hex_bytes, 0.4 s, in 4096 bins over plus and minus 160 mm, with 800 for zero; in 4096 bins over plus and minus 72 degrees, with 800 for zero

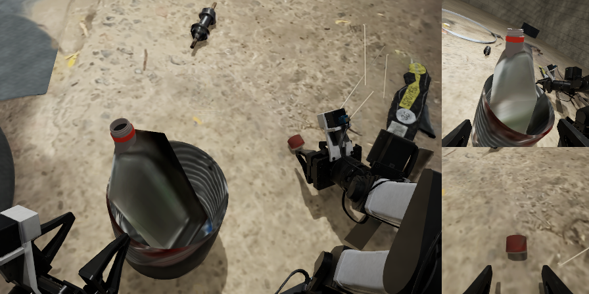R 284 665 411, -32 58 75, 92 0 40, 56. L -92 497 162, 48 11 87, 82 -41 -40, 95. Camera 717, 12 85 51, 99 -14 0

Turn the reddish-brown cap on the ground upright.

8D98A68E57B58487E1686800800800800800800000
